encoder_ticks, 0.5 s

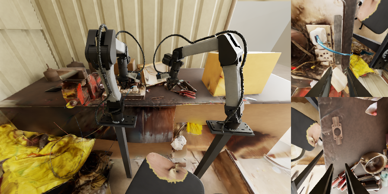R joints 47 114 93 -62 -7 -51, 263 1 91, -1 16 -99, 99 14 1, 29. L joints 0 79 58 -70 0 85, 219 312 109, -1 1 -100, -100 -9 1, 35. Camera -433 109 491, 81 7 -58, 9 -100 0
2583,3349,3109,1338,1970,1471,29,2053,2950,2712,1256,2043,3019,35

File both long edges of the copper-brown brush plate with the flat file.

2614,3432,3137,1382,1957,1434,28,2047,2961,2683,1299,2043,3028,34
